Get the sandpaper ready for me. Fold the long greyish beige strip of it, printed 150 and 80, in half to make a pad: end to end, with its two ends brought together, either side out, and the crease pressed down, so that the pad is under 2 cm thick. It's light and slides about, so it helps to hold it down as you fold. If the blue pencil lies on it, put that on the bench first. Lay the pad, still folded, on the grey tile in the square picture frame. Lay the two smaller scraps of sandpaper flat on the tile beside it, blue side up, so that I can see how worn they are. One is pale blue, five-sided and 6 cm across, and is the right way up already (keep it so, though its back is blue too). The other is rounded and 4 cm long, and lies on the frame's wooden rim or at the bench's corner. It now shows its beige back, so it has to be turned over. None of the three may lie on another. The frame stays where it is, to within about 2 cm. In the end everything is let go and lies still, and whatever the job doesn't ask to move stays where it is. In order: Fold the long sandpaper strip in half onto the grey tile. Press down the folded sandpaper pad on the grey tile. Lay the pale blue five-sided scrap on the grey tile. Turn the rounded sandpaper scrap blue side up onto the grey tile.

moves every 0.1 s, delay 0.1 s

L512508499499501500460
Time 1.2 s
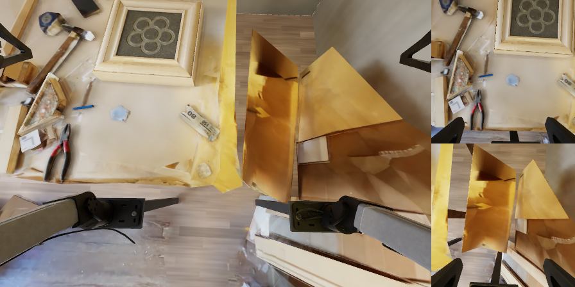C575 R589562305498589546600502501092 L415563307499588548600502500092

L523515498497503501460
L543527496495505501460
L555530495497505502474
L561534494497504502484
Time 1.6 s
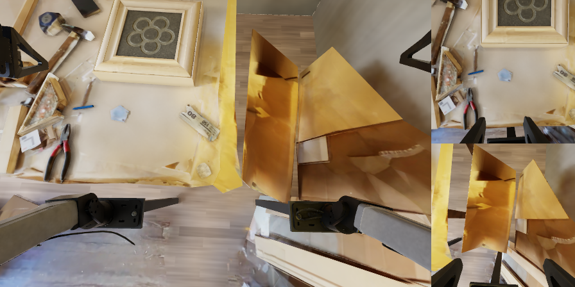C575 R589562305498589546600502501092 L428573305503592539599501489031

L561534496498502502500
L560535499498500502500
L561537501498500502500
L563541503496500502500
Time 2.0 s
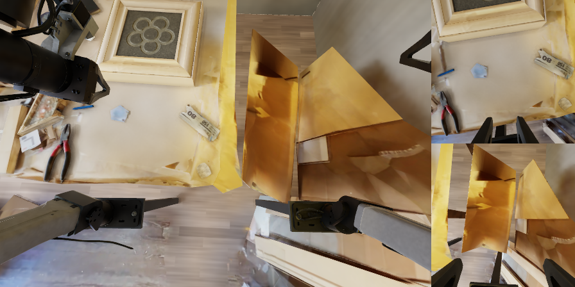C575 R589562305498589546600502501092 L451586301505595531597503476028

L565543503496500502500
L566543503496501501500
L567543502496501501500
L567544501496502501500
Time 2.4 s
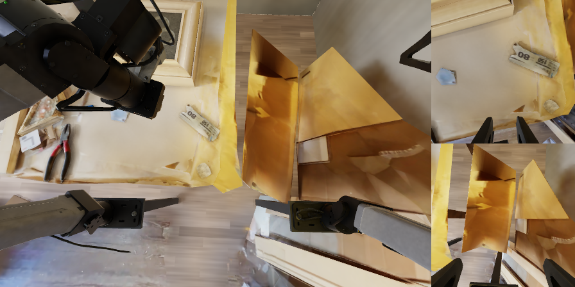C575 R589562305498589546600502501092 L472601299504597522595503469028

L569544500495503501500
L570539501496503499500
L572535503497504497500
L558535502497502497500
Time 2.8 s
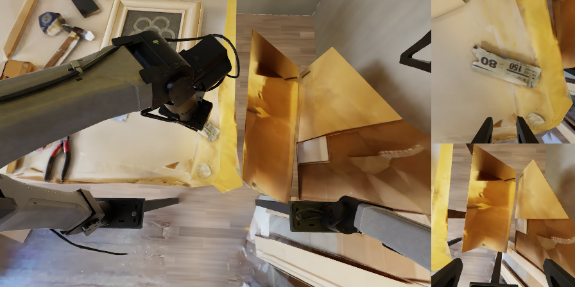C575 R589562305498589546600502501092 L490616298500599515592506462028

L543537500497501497500
L524533500498500497500
L514527501499499497500
L508518499
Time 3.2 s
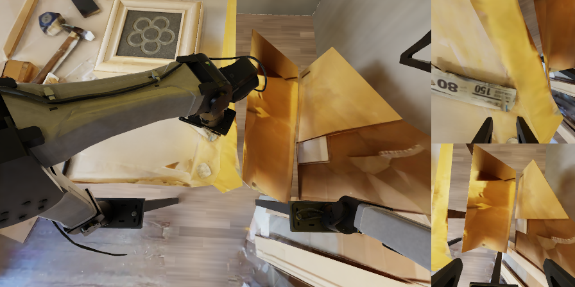C575 R589562305498589546600502501092 L502628299503599513591503459028

L504513497
L502509496
L501507495
L500507495
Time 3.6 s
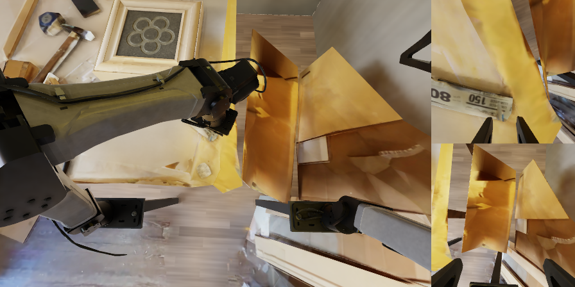C575 R589562305498589546600502501092 L503629300505599515591502460028

L499508494498499502500
L499507494
L499505495
L500502497
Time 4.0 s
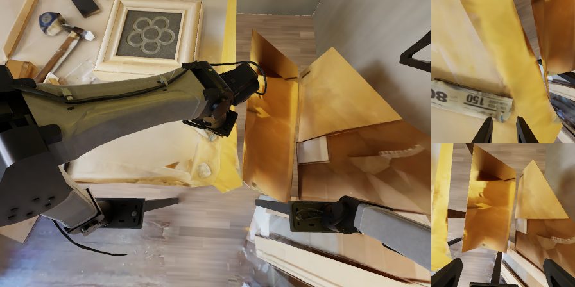C575 R589562305498589546600502501092 L503631298503599513592502460028

hold
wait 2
L500503499500501500500
L501505498500502500500
L502507497500503500500
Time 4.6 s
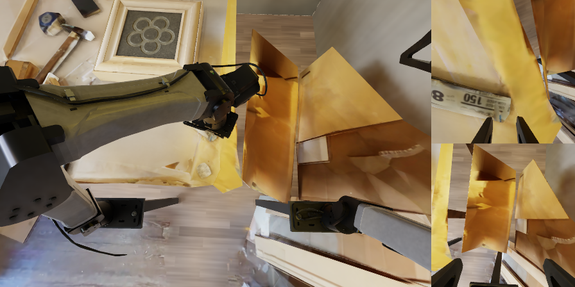C575 R589562305498589546600502501092 L503631298503599513592502460028

L503508498500503500500
L504509499500503500500
L504508500500503499500
L503508501501503499500
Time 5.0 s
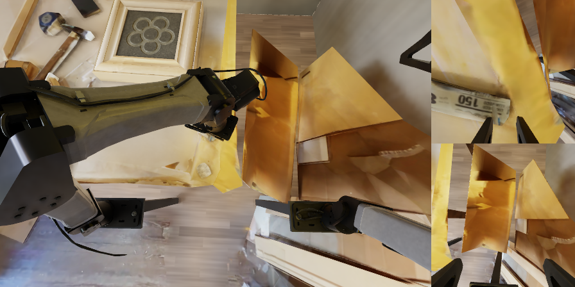C575 R589562305498589546600502501092 L503634297502599512591503460028

L503508501501503499500
L503508502501503499500
L503509502501503499500
L503509501
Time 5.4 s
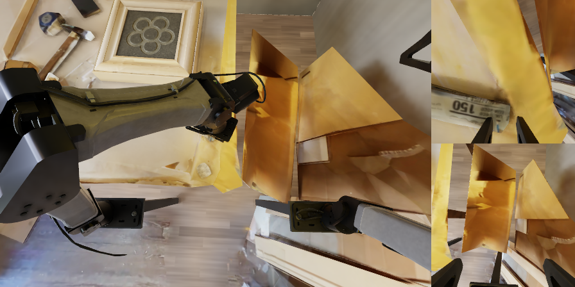C575 R589562305498589546600502501092 L503637297502599512591503459028

L503508501
L503508502
L503508502
L503509502
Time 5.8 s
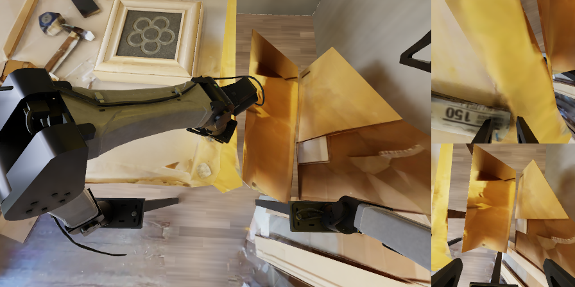C575 R589562305498589546600502501092 L503639297502599512591503459028

L503511502
L500500500500500500500
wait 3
L500501500
hold
L500501500500500500472
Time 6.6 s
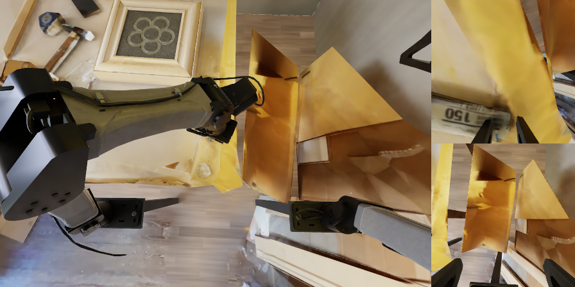C575 R589562305498589546600502501092 L503639297502599512591503459028

L500501500500500500472
L503502499499501499484
L502502500500501499488
L501502501500500499489
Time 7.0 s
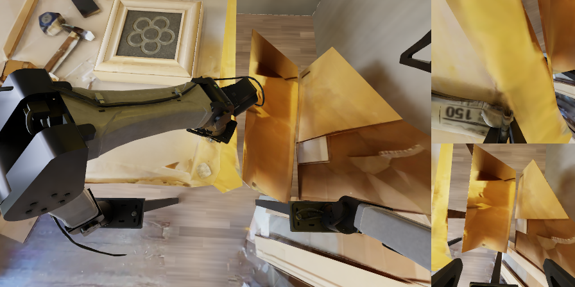C575 R589562305498589546600502501092 L503639296502599512591503459011

L501502502500500500489
L500502502500500500489
L499494503
L498487504
L497479505
L497472505
L498473505
L497475504
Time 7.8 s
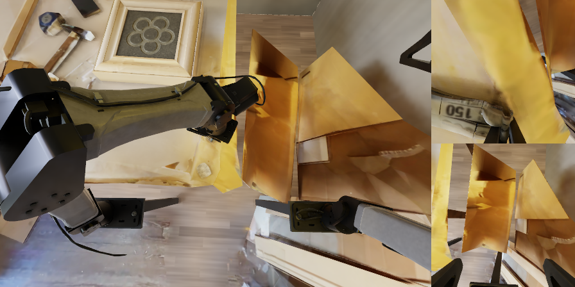C575 R589562305498589546600502501092 L504638296502599511591503459010

L496478504
L496479504
L496479504
L497479504
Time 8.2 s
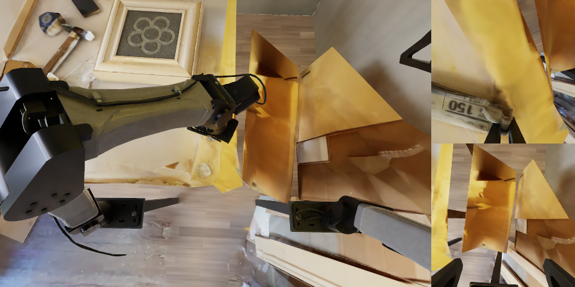C575 R589562305498589546600502501092 L504637296502599511591503459010

L497480504
L498483502
L499488501
L500495500
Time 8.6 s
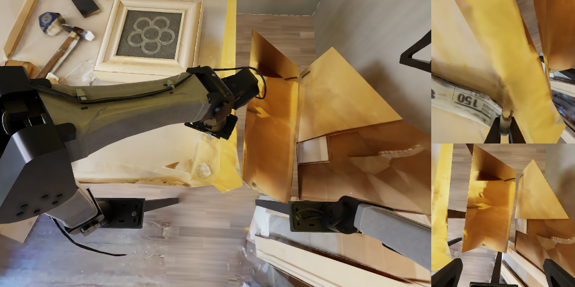C575 R589562305498589546600502501092 L503633297503599511591502459010

hold
L500502500
L500502500
L500502500
L500502500
L500502500
L500502500
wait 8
L496496500500493499491
L491490499500486499491
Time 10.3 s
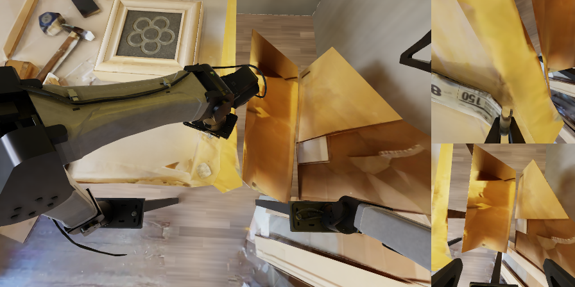C575 R589562305498589546600502501092 L503632297503599511591502459010

R489508496501502503460 L485480499500475497491
R477515492502504506460 L481471499500467496491
R457527486505508511460 L476465498499461496491
R446529484510513514461 L473466496498458498491
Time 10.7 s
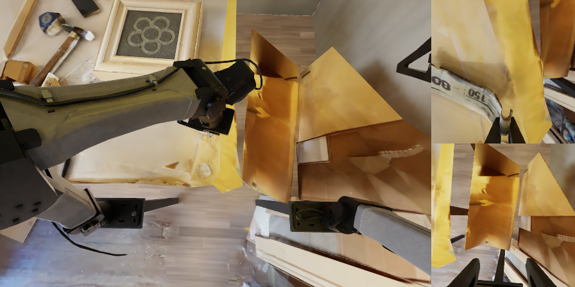C575 R584568303495590544600506501048 L501627298505599513598498478009

R440531484513517517471 L468470493496457499491
R442529489514521519490 L466473493496456499491
R445528495514524520500 L460474493497455498491
R447527498514526521500 L455477491497455497491
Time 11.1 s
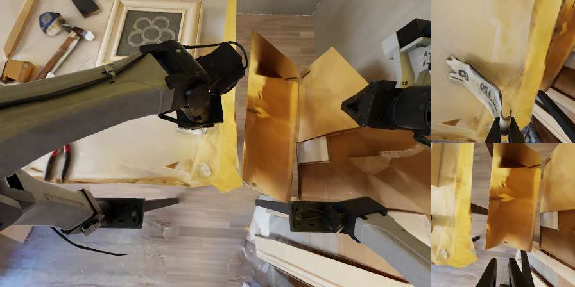C575 R560584291484586549598520496015 L494616299505599514597492522009

R447526499514528522500 L450482489497454497491
R447524499514529523500 L449484489497454497491
R444525499515530525500 L454490492497455496491
R442526499515531526500 L458495495498456494491
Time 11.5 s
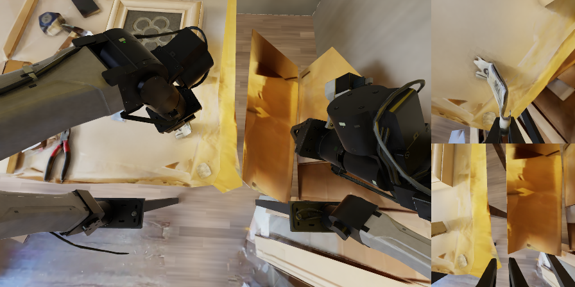C575 R541598283478580557593535486015 L480609298506599515578486561009

R439528499515531528500 L483514507501467492491
R436530498514531529500 L507530519504477489491
R435528501515529530500 L530539531507487488491
R434525505515527531500 L542541540507492487491
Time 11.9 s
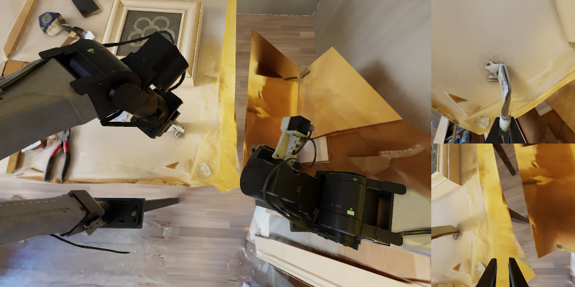C575 R521614277479572566583548473015 L476615300508598519558480579009

R441519520513522527500 L545540542504495488491
R446515531510517522500 L546535541503497489491
R450506540508512519500 L544525541501497490491
R452501545508508515500 L545514543499498490491
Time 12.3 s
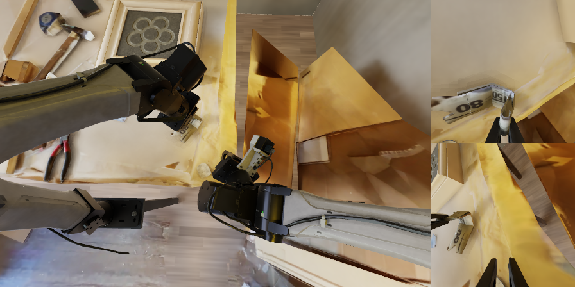C575 R505627281480565574571561465015 L486629310513597519554477581009

R462499540507505511500 L540506539499498491491
R470500532505503507500 L532505532497498493491
R479496520504501505500 L519506517497499496491
R485494513503500503500 L510506508497499498491
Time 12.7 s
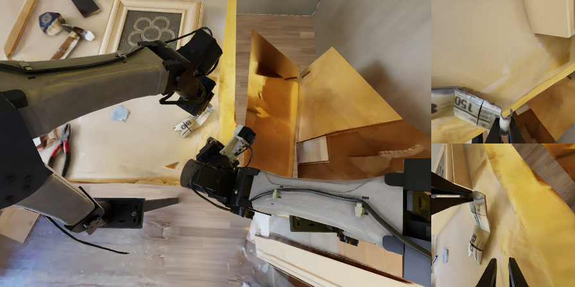C575 R497629290479561577564568464015 L496629320520596520552473581009

R491494508502500502500 L503506501497499499491
R493495507 L503506501497499500491
R495496506 L502506501497499500491
R495497506 L502506501
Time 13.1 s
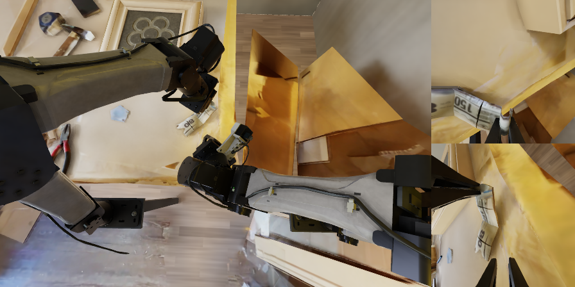C575 R495628291478559577563569465015 L497630321521596519552473581009

R496497505 L501505501
R498499503 L501503501
hold
hold
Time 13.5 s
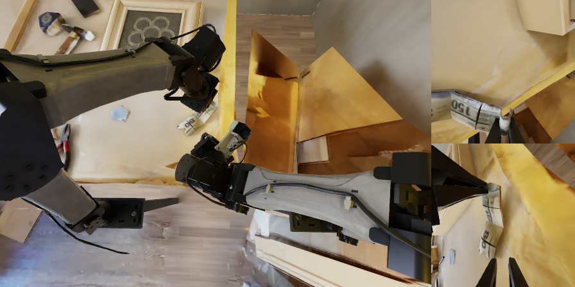C575 R494628292478559578563570465015 L498631322521596518551473582009

L499501499
L498501499
L499501499
hold
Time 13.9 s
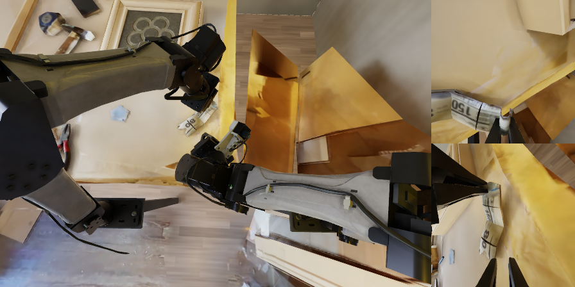C575 R494628292478559578563570465015 L498631322521596518551474582009

hold
hold
hold
hold
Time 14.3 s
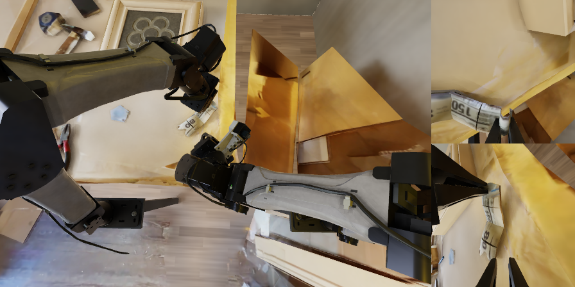C575 R494628292478559578563570465015 L498631322521596518551474582009

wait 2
R494500508
R488501516
R482501523
R480502524
R480506520
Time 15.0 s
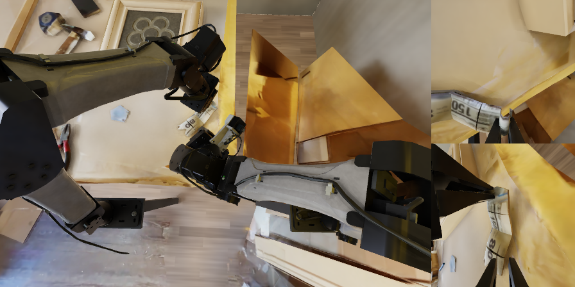C575 R491628298480558579562570464015 L498631321521596518551474582009

R481511517499497500500
R487519508499496500500
R492523502499497500500
R497521496499497500500
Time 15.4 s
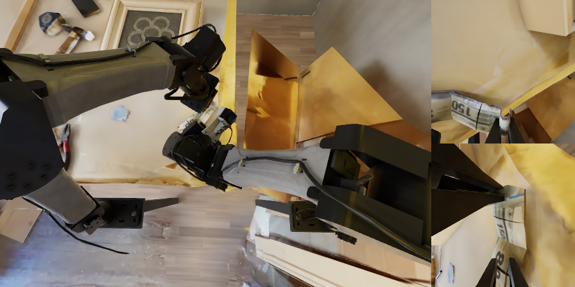C575 R486633304480558579563569465015 L498631321521596518551474582009

R499519494
R501513493 L495492500
R502511493 L490483500499500502492
R504510492498497499500 L483478495497501504492
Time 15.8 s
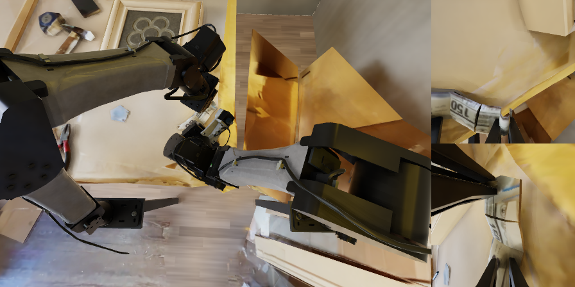C575 R485635304479557579561571465015 L497631321520596517551475582009

R504510492498497499500 L478473491495501506492
R504511492498497498500 L474475484494503507492
R504511492498498498500 L472474479494504508492
R504510492498498497500 L470477476495504507492
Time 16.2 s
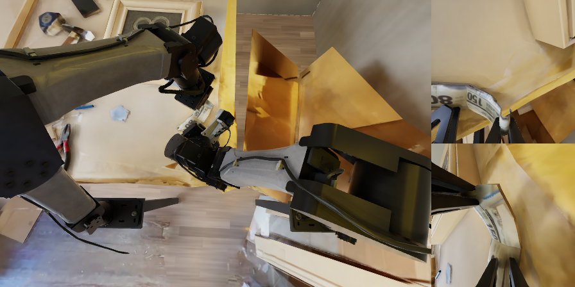C575 R485635304478556580560572466015 L493627319515598510552483584009

R505510493497498497500 L470479476496503506492
R505510494497499497500 L470485477498502504492
R505509495497499496500 L468493475499502503492
R505508495497499496500 L472499479504500498492
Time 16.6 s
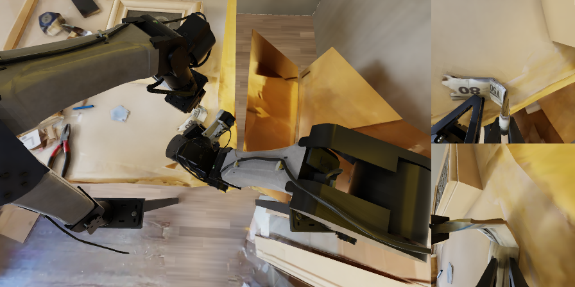C575 R485635304477556580559573466015 L486624312511599505554490583009

R504508495497499497500 L479498488510498493492
R503499492498499497500 L487496497516497488492
R502490488498499496500 L492498503519496485492
R509484479498499496500 L496496508521495484492
